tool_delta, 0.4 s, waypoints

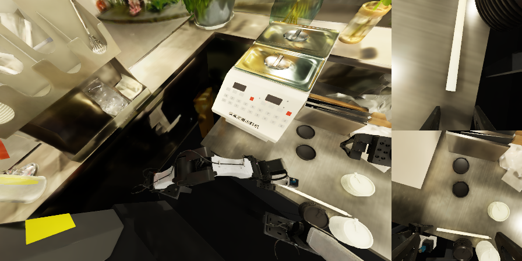R 425 410 118, 15 88 44, 95 -1 -31, 94. L 272 714 59, 57 79 -22, -36 -1 -93, 42. Camera 729, -13 88 46, 99 15 0

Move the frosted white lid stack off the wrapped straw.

R471521501500494500501 L513513459504508496501
